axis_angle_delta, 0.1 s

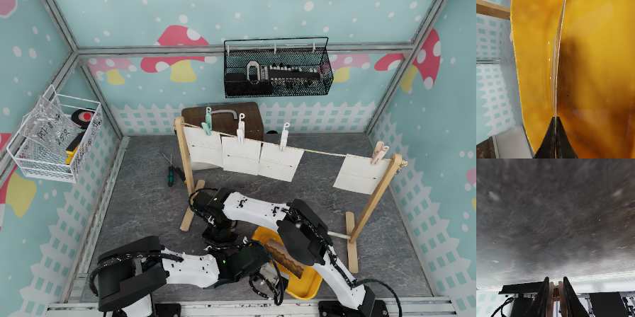R 176 102 38, -39 18 -90, -42 -91 0, 18. L 165 -69 62, 44 -61 -66, -54 40 -74, 2. Camera -112 34 930, 61 -1 -79, -1 -100 0

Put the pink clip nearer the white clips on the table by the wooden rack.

right position: -0.7 -0.8 -1.0; rotation: -0.90 0.29 0.34 2.9; gripper: 1.3
left position: -0.1 -0.2 0.3; rotation: -0.53 0.33 -0.78 1.1; gripper: 0.0
